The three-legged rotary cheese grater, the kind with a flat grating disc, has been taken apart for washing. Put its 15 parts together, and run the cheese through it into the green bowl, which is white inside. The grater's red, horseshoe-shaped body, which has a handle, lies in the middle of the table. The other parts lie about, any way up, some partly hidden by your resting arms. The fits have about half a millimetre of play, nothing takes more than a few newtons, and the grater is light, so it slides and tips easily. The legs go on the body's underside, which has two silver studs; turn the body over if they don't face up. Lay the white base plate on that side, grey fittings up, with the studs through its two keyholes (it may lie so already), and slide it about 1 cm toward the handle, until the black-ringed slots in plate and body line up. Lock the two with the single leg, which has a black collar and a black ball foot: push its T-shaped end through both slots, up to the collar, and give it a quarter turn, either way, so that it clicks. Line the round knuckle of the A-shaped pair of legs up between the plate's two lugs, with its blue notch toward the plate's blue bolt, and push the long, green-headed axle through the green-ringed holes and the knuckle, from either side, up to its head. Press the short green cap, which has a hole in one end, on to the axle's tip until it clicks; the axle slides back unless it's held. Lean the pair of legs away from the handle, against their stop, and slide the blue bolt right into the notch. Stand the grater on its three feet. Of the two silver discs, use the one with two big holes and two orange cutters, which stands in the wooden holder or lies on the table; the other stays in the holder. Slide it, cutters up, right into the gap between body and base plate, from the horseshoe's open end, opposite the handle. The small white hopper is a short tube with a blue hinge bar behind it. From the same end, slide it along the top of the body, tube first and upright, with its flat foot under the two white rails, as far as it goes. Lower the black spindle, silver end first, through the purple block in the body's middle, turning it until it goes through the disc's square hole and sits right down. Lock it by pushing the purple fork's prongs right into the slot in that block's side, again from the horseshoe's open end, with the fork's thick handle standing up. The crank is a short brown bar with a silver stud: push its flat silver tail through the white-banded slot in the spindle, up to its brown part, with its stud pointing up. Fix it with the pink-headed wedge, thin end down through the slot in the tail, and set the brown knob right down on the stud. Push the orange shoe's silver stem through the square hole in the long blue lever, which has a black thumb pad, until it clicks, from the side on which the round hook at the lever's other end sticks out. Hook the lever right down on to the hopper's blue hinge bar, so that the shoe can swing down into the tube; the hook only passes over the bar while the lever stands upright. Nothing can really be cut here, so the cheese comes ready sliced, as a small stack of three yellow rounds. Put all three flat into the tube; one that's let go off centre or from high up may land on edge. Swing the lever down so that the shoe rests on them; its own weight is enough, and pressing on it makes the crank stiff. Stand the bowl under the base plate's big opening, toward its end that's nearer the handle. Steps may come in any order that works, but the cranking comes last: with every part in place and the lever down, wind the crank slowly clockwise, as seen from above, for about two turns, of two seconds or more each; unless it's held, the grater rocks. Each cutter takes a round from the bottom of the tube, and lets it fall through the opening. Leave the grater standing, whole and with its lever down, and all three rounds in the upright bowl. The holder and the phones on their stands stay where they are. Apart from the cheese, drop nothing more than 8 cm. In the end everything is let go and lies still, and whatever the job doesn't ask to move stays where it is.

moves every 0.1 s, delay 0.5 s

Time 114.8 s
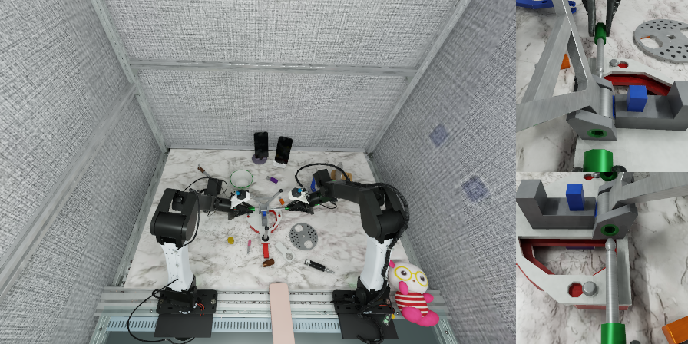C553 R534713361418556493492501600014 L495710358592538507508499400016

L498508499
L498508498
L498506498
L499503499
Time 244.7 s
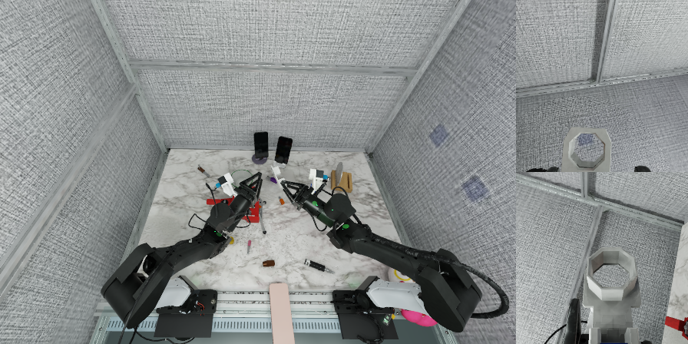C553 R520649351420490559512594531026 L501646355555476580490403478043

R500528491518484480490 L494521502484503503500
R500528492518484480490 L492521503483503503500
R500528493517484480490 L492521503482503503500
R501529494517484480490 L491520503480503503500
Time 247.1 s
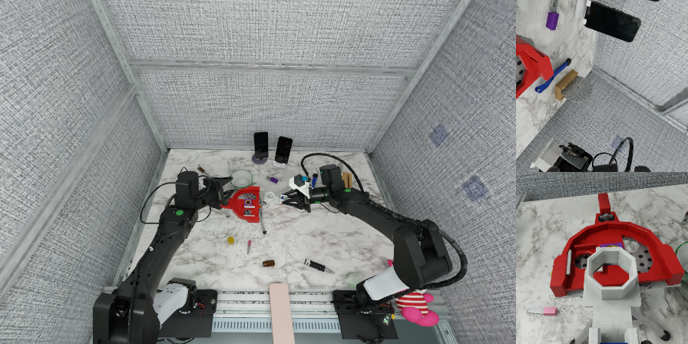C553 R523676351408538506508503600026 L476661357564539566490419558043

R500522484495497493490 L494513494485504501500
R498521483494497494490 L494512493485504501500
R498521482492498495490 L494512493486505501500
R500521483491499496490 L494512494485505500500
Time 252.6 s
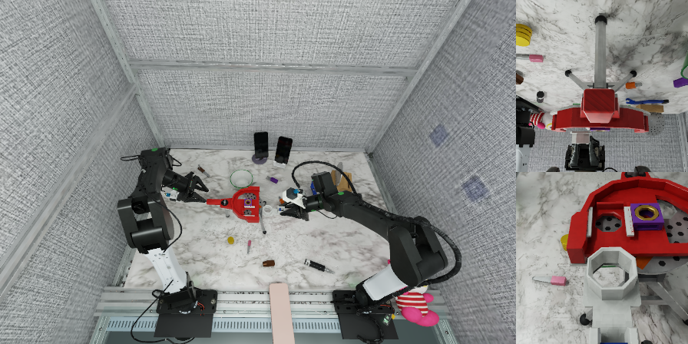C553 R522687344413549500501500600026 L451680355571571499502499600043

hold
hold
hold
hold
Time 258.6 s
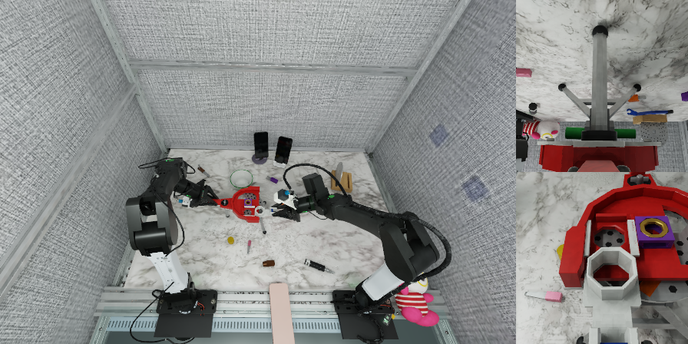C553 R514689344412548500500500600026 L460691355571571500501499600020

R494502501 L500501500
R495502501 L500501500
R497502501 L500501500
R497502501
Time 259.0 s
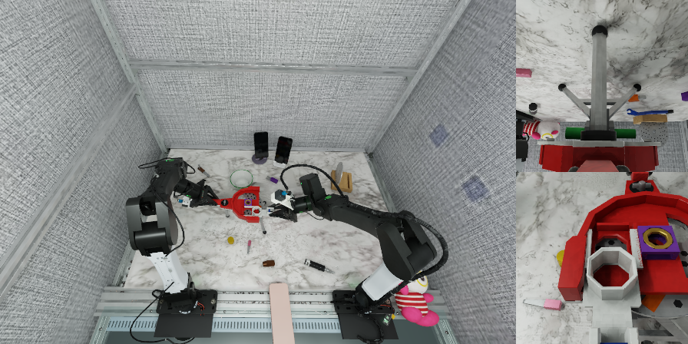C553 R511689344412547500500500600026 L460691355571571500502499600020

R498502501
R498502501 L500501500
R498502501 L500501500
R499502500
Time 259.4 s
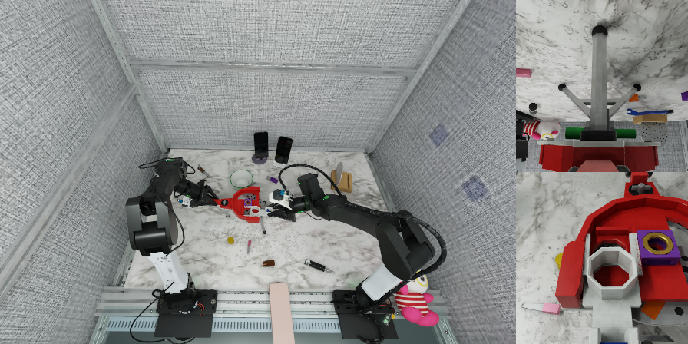C553 R510689344412547501500500600026 L460691355571571500502499600020

hold
R501502500
R502502500
R502502500
R502502500
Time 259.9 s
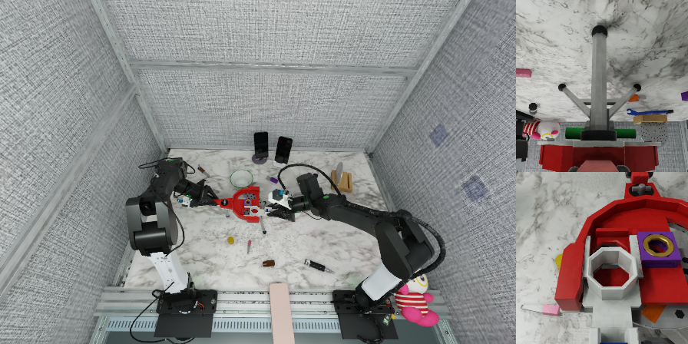C553 R509689344412548500500500600026 L460691355571571500502499600020

R501501500500500499514
R500500500500500500514
R500500500500500500513
R498494499
R501488499502498504500
R503486500502498504500
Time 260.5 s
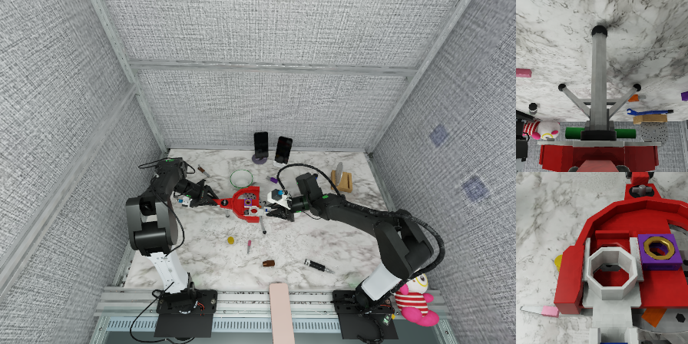C553 R509689344412548500500500600026 L460691355571571500502499600020

R507484499502498504500
R509482498503497504500
R517477498503497505500
R523471497504497506500
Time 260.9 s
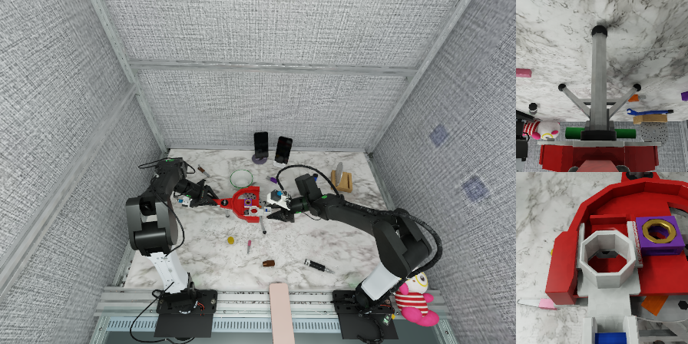C553 R509692345414551501502501600038 L460691355571571500502499600020

R519471495504496506500
R512476493504496506500
R504486487503495505500
R500492484502495505500
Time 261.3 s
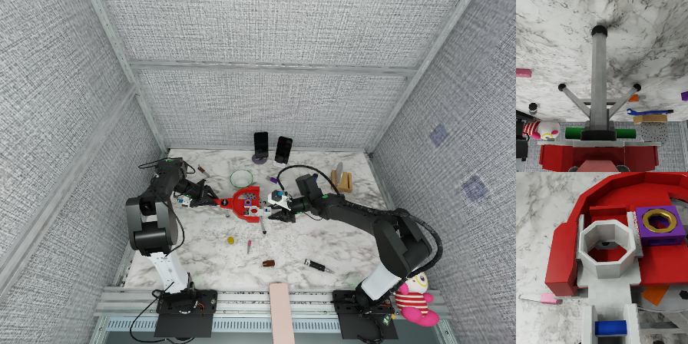C553 R512693345415553501503503600038 L460691355571571500502499600020

R499495481502495506500
R497495481503495506500
R495492484505496507500
R493489487505496507500
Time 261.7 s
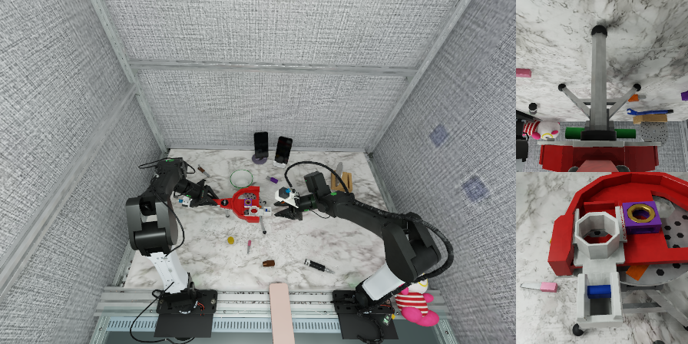C553 R517690346415553503504501600038 L460691355571571500502499600020

R491486492505497507500
R489484497505498507500
R486483499505498507500
R484484500505498506500
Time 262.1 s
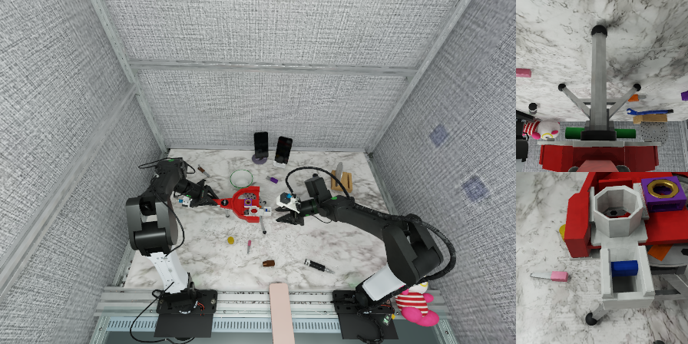C553 R519694341416554500503504600038 L460691355571571500502499600020

R483486501504499505500
R483487502504499505500
R486488504503500504500
R487487506504500505500
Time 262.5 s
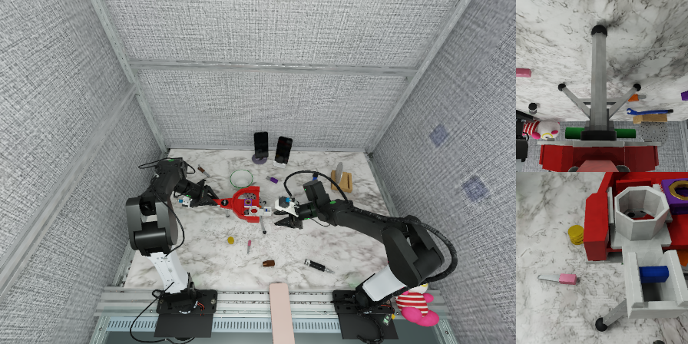C553 R516694339415552500501503600038 L460691355571571500501499600020

R486485507504499505500
R486483507505499506500
R485483506505499506500
R485483505505499506500
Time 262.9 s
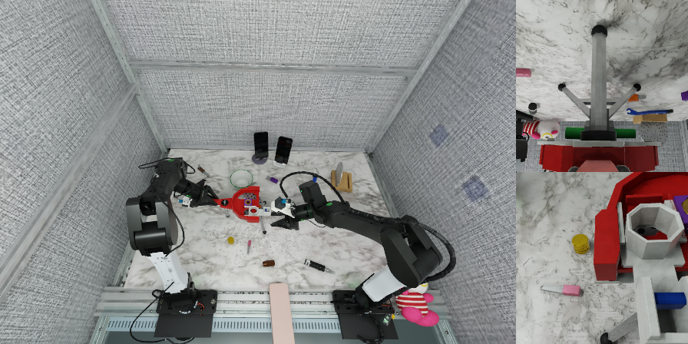C553 R512695337415552499501503600038 L460691355571571500501499600020

R487483505505499506500
R490483506505498506500
R492482506505498506500
R493482506505498506500
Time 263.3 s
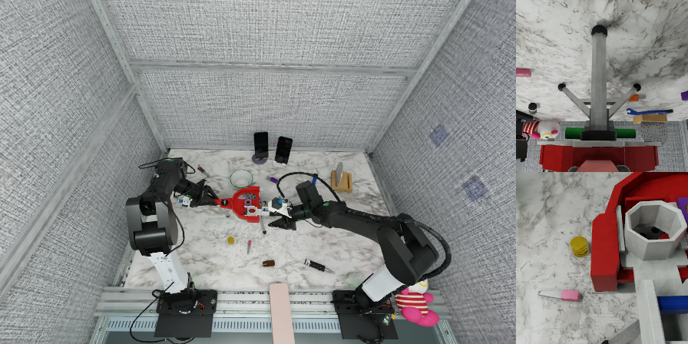C553 R510695338415552499502504600038 L460691355571571500501499600020

R493482505505498506500
R493482505505498506500
R494482505505498506500
R494483505505498505500
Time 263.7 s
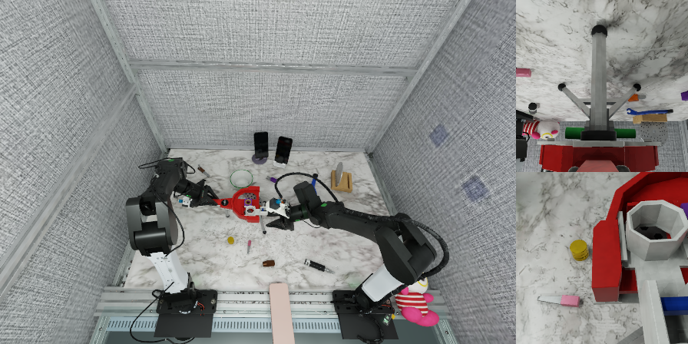C553 R509695338415553499502504600038 L460691355571571500501499600020

R494483504505498505500
R494484504505498505500
R494485504505498505500
R494485504505498505500
R494485503505498505500
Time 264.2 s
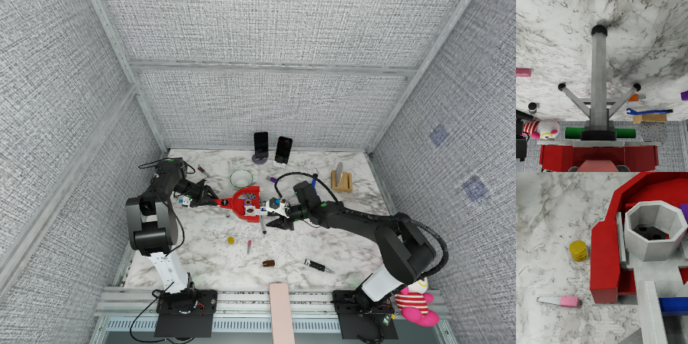C553 R509695338415553500502504600038 L460691355571571500501499600020

R494486503505498505500
R495487503505498505500
R495487502504498504500
R495488502504498504500
R495488501504498504500
R496490501504498504500
R496491500503498503500
R497493500503499502500 L502499499
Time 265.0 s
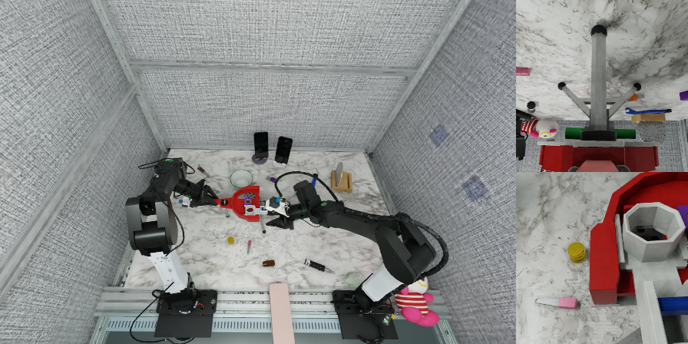C553 R509694338415552500503504600038 L460691355571570500500499600020

R498494500 L502498499
R498495500 L503498499
R499496500 L503498499
R500497500 L504498499
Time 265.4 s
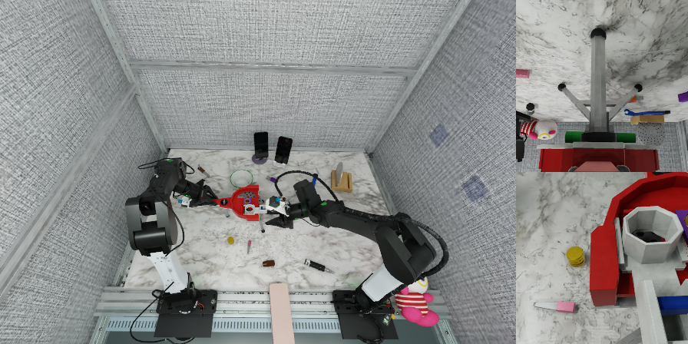C553 R508693339414551500502503600038 L459691355571571501500499600020

L504497499
L504497499
L504497499
R500502499 L504497499
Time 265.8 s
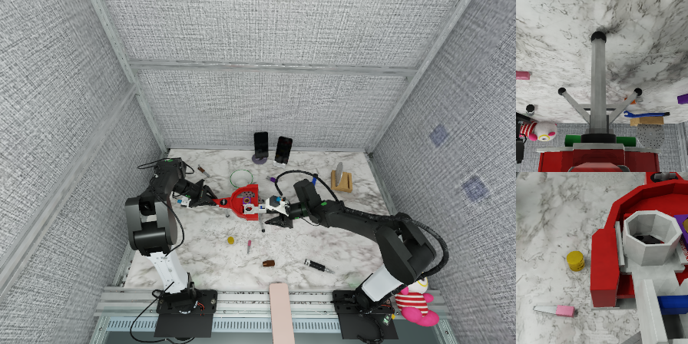C553 R507692339413549500501501600038 L459691355570571501500500600020

R501503500 L504496499
R501504500 L504496499
R501505500 L504496499
R501505500 L504496499
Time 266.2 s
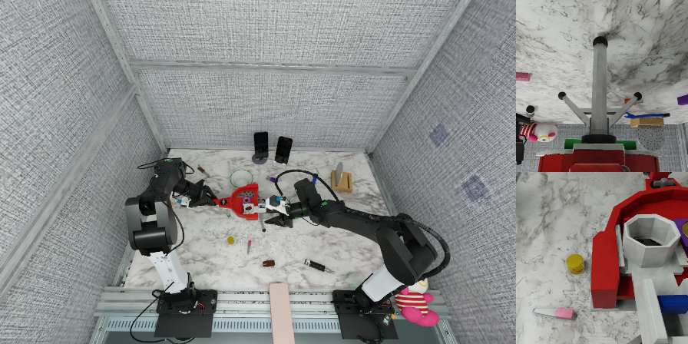C553 R507691339412548500500500600038 L459692355570572500500500600020

R501505500 L504496498
R509503501499501499500 L504496498
R517500501500500500500 L504496498
R518501501 L504496498
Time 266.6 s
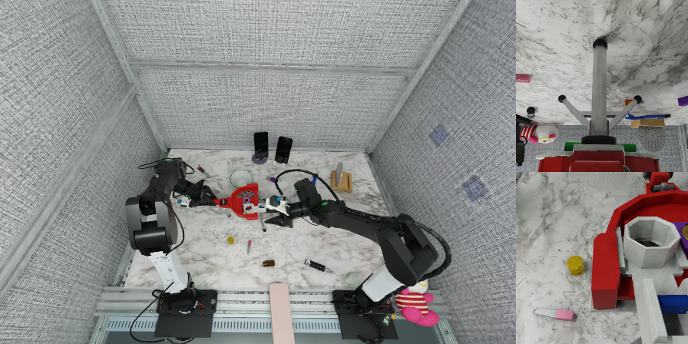C553 R507690339412548500500499600038 L459692355569572500500499600020

R517502499 L502496498
R514503498497501499500 L500498498
R511504497495501497500 L498498499
R509503497494501497500 L497499500
R507501498493501497500 L497499501
R504503499493501497500 L497499501
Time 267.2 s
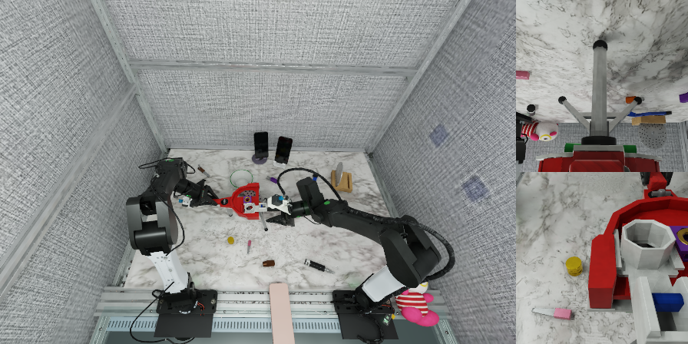C553 R509687340411546502500495600038 L460691355571571500501499600020

R501505499494501497500 L497499501
R497507499495501498500 L497500501
R495509498495501497500 L498500501
R494510498494501497500
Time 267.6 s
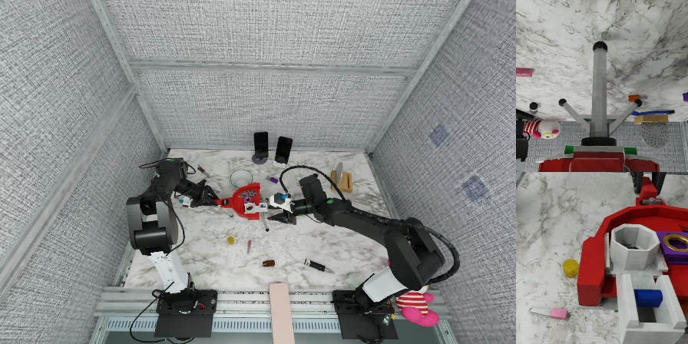C553 R510685340411546502500495600038 L460691354571570499502500600020

R492511499495501497500
R491512499495501497500
R490514499495501497500 L502499501
R489516499494501497500 L503498501
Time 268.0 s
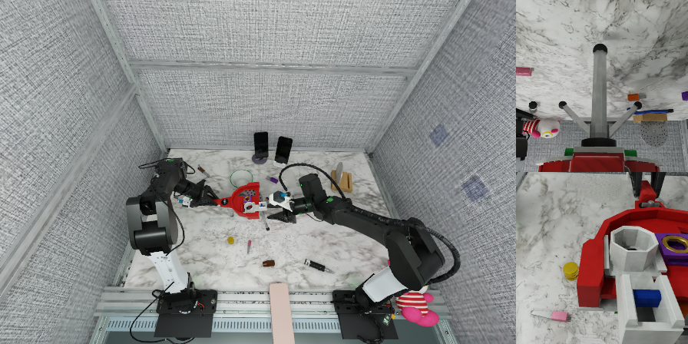C553 R509684341411546502499495600039 L460691354571570499501500600020

R490515500495500498500 L504498501
R492514500495500498500 L506497501
R494513499496500498500 L508496501500500497490
R494513499496500498500 L508495500500500496490
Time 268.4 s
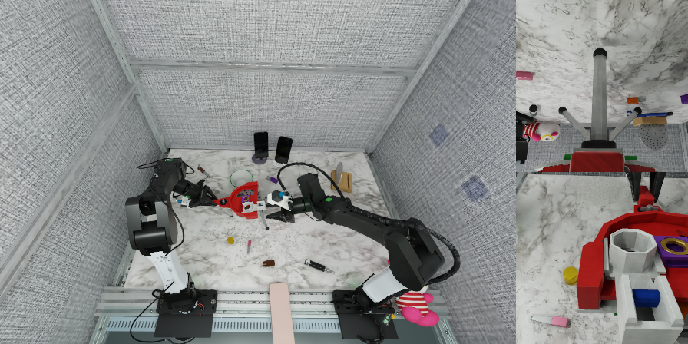C553 R507683341411546502500495600039 L459692354570572499501500600020

R495514499496500498500 L508495500500500496490
R495514499496500498500 L509494500500500496490
R496515499496500498500 L509494500500500495490
R496515499496500498500 L509494500500500495490
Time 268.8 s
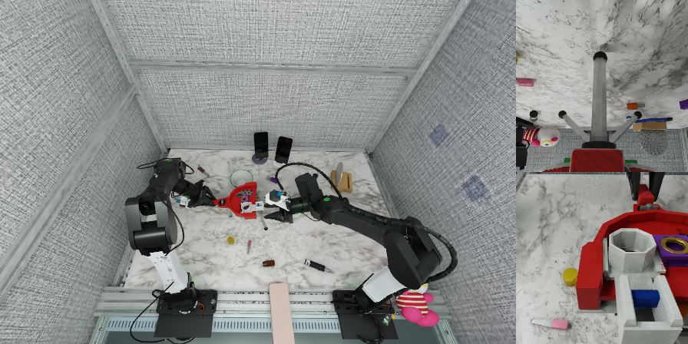C553 R506683341412547502501497600039 L457692355568573500501499600020

R496515499496500498500 L509494500500500495490
R496515499496500498500 L509494500499500495490
R496515499496500498500 L509494500499500495490
R496515499496500498500 L510494500499500495490
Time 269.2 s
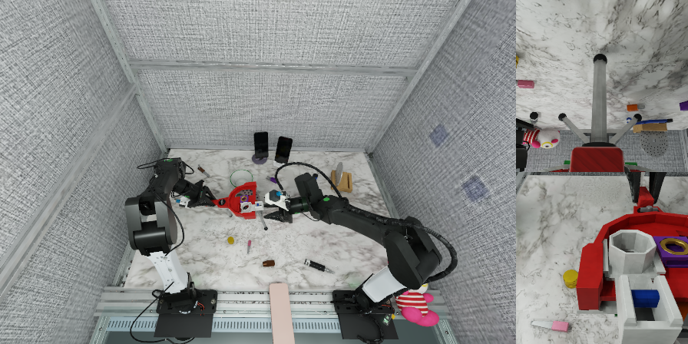C553 R506683341411546502500496600039 L457692355567574500502499600020

R497516499496500498500 L510495499499499495490
R497516499496500498500 L510495499499499495490
R497516499496500498500 L510495499499499495490
R499516499496500498500 L510495499499499495490
R501516499496500498500 L510495499499499495490
R504516499496500498500 L510495499499499495490
R506516499495500497500 L510495498499499495490
R509516499495500497500 L510495498499499495490
R511516498495500497500 L510495498499499495490
R513516498495500497500 L509495498499500495490
R514516496494500497500 L507495498499500495490
R515517495494501497500 L506496497499500496490
R517518495493501496500 L505496497499500496490
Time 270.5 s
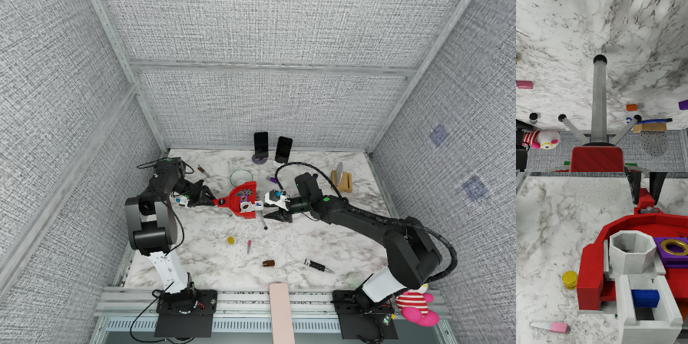C553 R506683341411546502500495600039 L457692355567574500502499600020

R515521495493502495500 L503497497
R513525494492502495500 L501499498
R512527494491502494500 L499500498
R512528494490502494500 L498500498
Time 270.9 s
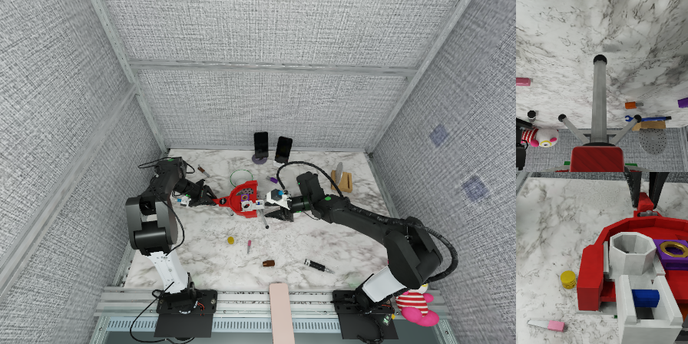C553 R507681342410544502499493600039 L459692356569573500501498600020

R512528494490502494500 L498500498
R512528494490502493500 L498500499
R511528494490503493500
R510527494491503493500 L498500501
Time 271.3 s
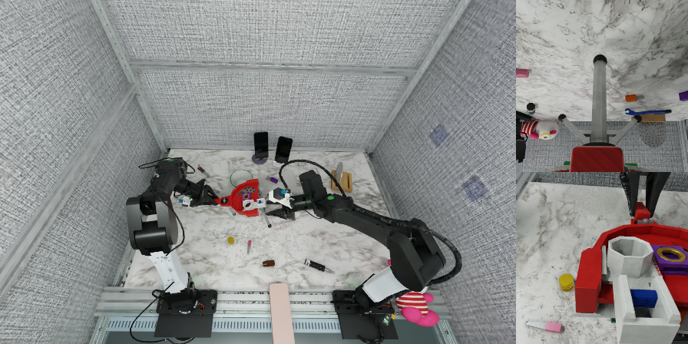C553 R508679342410543503499491600039 L460691355571571500501499600020

R509525495491503494500 L497499502
R508521496492503494500 L497498503
R507518497492503495500 L497496504500497498490
R507517498493502495500 L499496504500497498490
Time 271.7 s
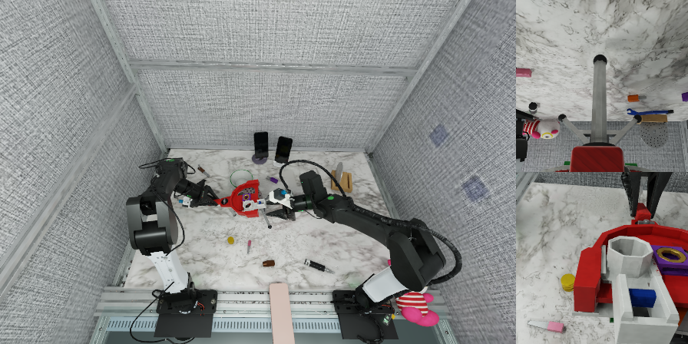C553 R508680341409542501498492600039 L460691354571571499502500600020

R506515498493502495500 L500496504500497498490
R504513498494502496500 L500496504500498498490
R502510499496501497500 L500496504500498498490
R501507500498501498500 L501496504500498498490
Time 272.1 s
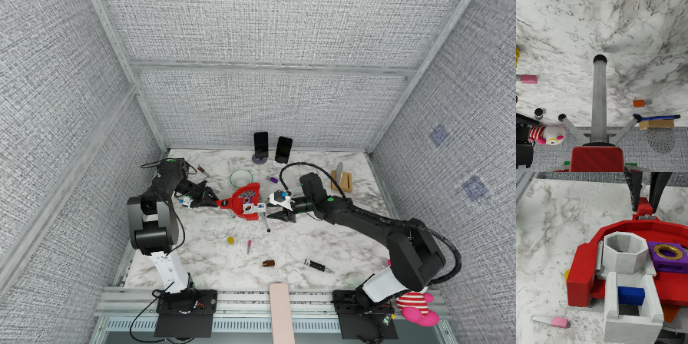C553 R509682340410543501498493600039 L460692354569573497505500600020

R501504501 L501496503
L502496503
L502496503
L502496503
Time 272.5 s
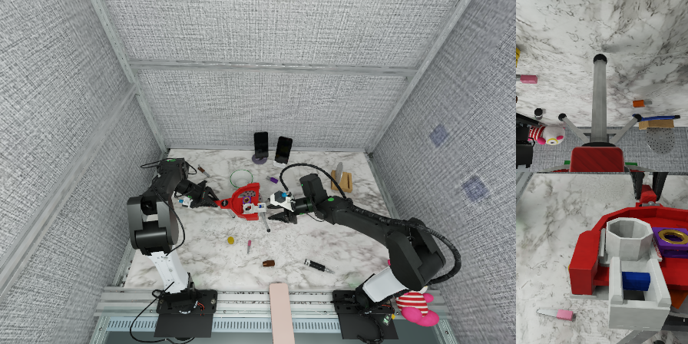C553 R510685340411546500498498600039 L460692354569573497504500600020

L502497502
L502499500
hold
hold
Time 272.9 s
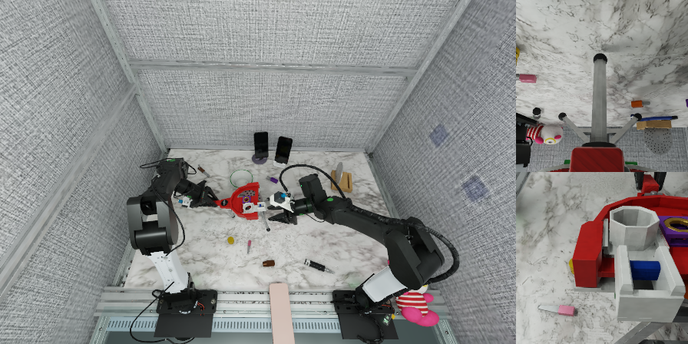C553 R510686340412547500499499600039 L460692354569573498503500600020

hold
hold
R496501500
R493503500499501499500
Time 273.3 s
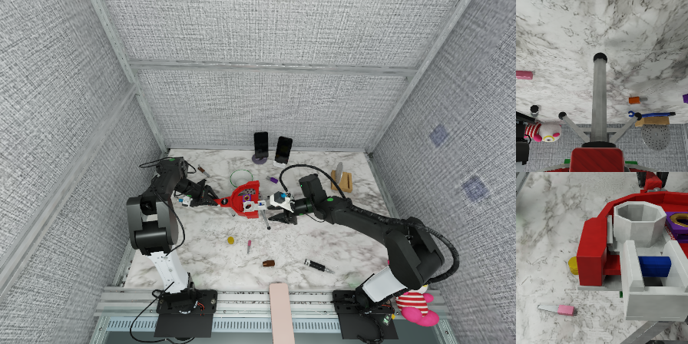C553 R510686340412547500499499600039 L460691355570572499503499600020

R490503500
R488501501
R488498501
R487495502
R487492503503499502500
R485491504504499502500
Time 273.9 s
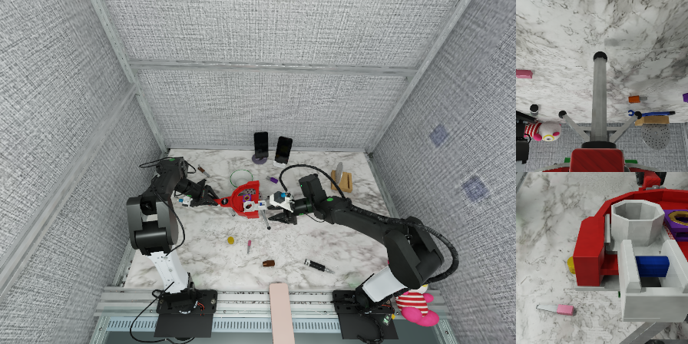C553 R510687340413549500501501600039 L460691355570571499503499600020

R484490504504499502500
R486489505504499503500
R489488505504499503500
R492488505504499503500
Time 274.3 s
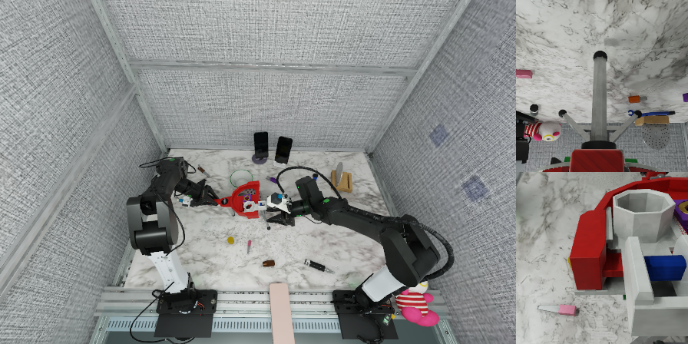C553 R508689339413550500501503600039 L460691355570571499503499600020

R492488504504499503500
R492488504504499502500
R493489504504499502500
R494490503503499502500
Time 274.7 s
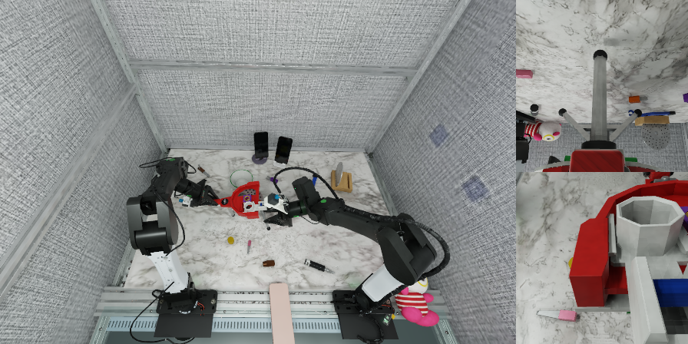C553 R506690339414550499501503600039 L460691355570571499503500600020

R496495501
R498498500
R498498500
R498498500
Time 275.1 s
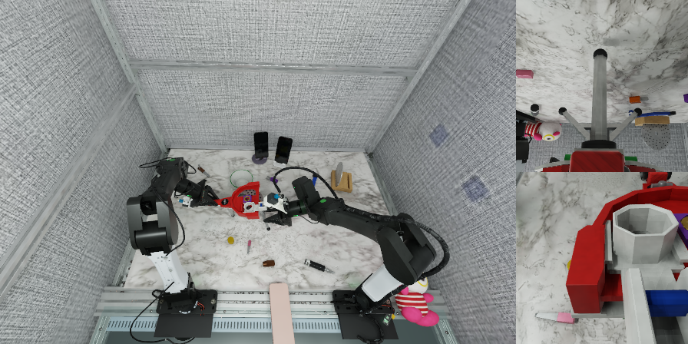C553 R505688340413549500501501600039 L460691354570571498503500600020

R498498500
R499498500
R499498500
R499498500
R499498500
R499498500
R499498500
R501497500
R504496500
R506496500
R509496500
R511496499
R513496498
R515496497
R516497497
R517499495
R518501493
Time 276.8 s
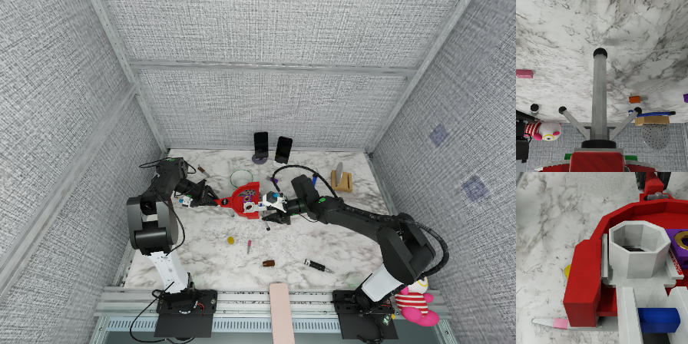C553 R505687340413549500500500600039 L460691354570571499502500600020

R516503492
R514505491497500499500
R512507490496500498500
R512507490496500498500
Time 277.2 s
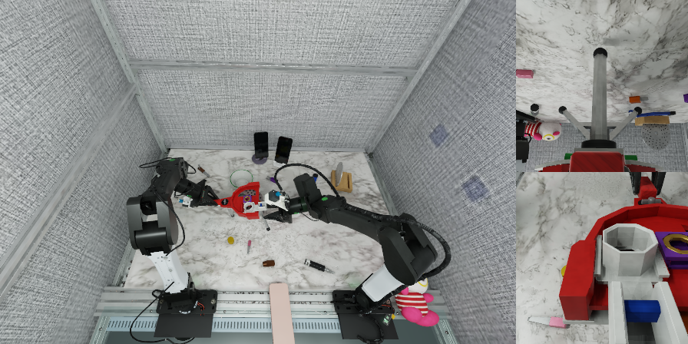C553 R506686342412547501500498600039 L460691354570571499502500600020

R511506492497500498500
R511506492497500498500
R509506493497500498500
R506505495497500499500
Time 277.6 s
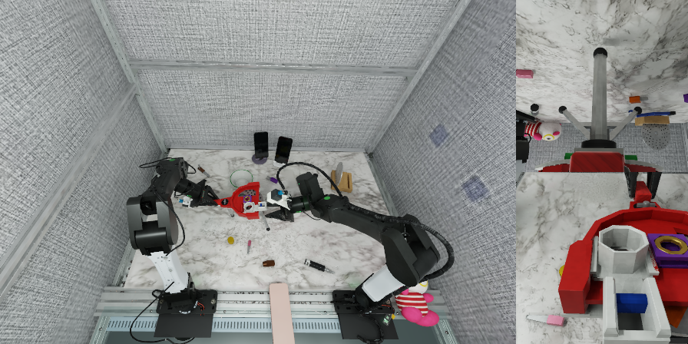C553 R508685342412547502500497600039 L460691354570571499502500600020

R504504497
R502502499
hold
hold
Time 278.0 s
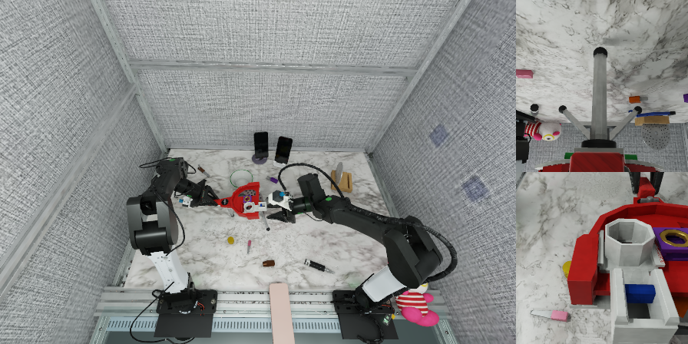C553 R510685341412547501500498600039 L460691354570571499502500600020

hold
R503499501
R506500500 L500500500500500502490
R508501500 L500501500500500504490
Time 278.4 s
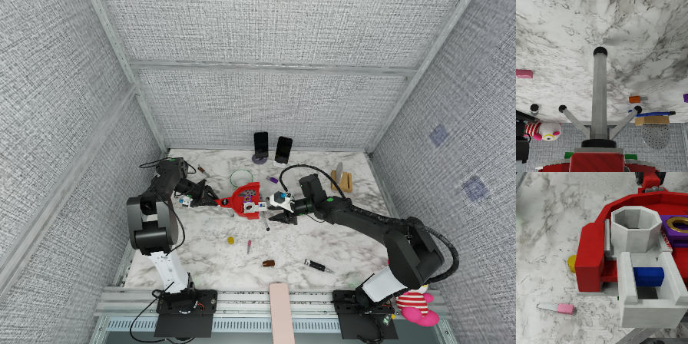C553 R511686340412548500500500600039 L460691354570571499502500600020

R509502499 L499501500500500505490
R506502499 L498500500500499505490
R503503498 L498500500500500506490
R501505498 L498499500501500507490
R500505498 L498498501501500508490
R500505499 L498497501502499508490
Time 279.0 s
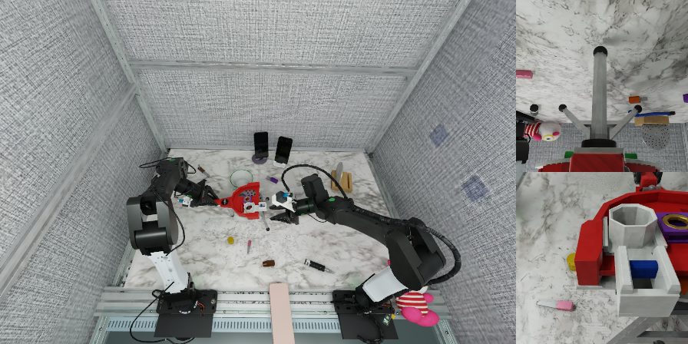C553 R513686340412548501501499600039 L460691355570572499502500600020

R499505500 L497496502502499509490
R498505501 L496496502503500510490
R498504502 L495496502503500511490
R498502502 L494496502503500512490
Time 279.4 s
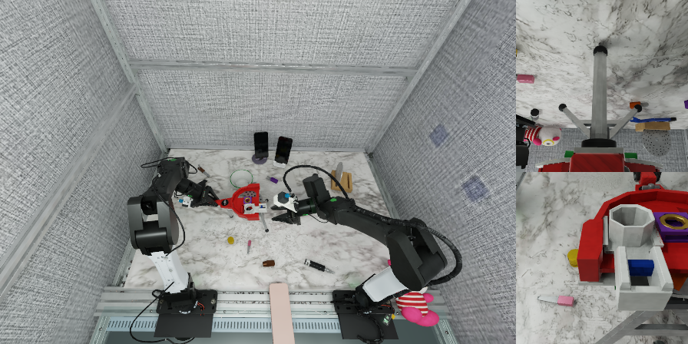C553 R514687340412548500500500600039 L460692354567574497503501600020

R498503502 L494497502503500512490
R498503501 L493497503503500512490
R498503502 L492497503503500513490
R498503501 L491498503503499513490
